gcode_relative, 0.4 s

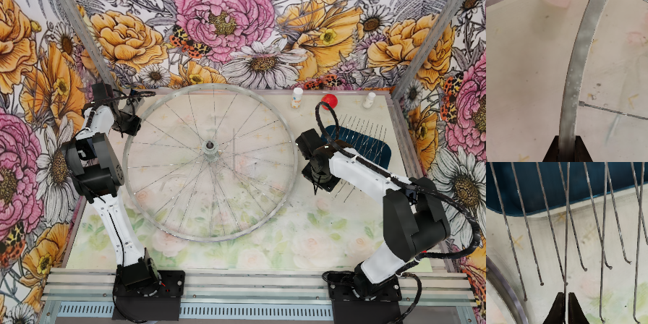R 308 -209 83, 25 -22 -94, -66 -75 1, 6. L 523 432 69, 47 -13 -88, -35 -94 -5, 13. Camera -124 29 928, 51 1 -86, 2 -100 -1

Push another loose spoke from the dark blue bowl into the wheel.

T1 G91 G1 X0.2 Y-0.6 Z-0.1 A0.0 B0.0 C0.0 S0.0
T2 G91 G1 X0.0 Y0.0 Z0.0 A0.0 B0.0 C0.0 S8.0
